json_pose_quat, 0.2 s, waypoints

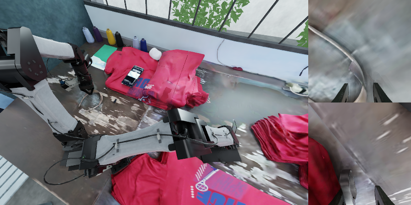R -70 134 16, -3 -7 -100, 86 51 -6, 41. L 299 383 21, -17 15 -97, 91 41 -10, 36. Camera -85 0 563, 49 -2 -87, -2 -100 1
{"right": {"position": [-0.070, 0.134, 0.016], "rotation": [0.004, 0.494, 0.869, -0.038], "gripper": 0.041}, "left": {"position": [0.299, 0.383, 0.021], "rotation": [0.113, -0.543, -0.832, -0.014], "gripper": 0.036}}

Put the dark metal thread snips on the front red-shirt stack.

{"right": {"position": [-0.070, 0.131, 0.022], "rotation": [0.000, 0.481, 0.876, -0.031], "gripper": 0.042}, "left": {"rotation": [0.114, -0.543, -0.832, -0.014], "gripper": 0.035}}
